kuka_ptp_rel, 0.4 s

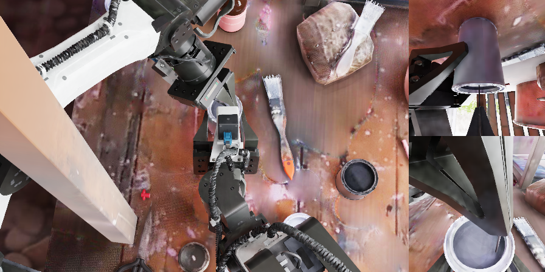R joints 54 129 50 64 33 8, 369 40 46, 92 34 -22, 34 -94 0, 54. L joints -24 125 103 -60 38 -103, 373 34 108, -14 -61 -78, 97 -23 1, 0. Camera 68 -33 980, 27 10 -96, 34 -94 0

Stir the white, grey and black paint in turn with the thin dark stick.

R: GRIP(42.8)
L: PTP_REL {A1 3.63, A2 0.18, A3 0.15, A4 -7.55, A5 0.23, A6 0.04}
L: GRIP(0.0)
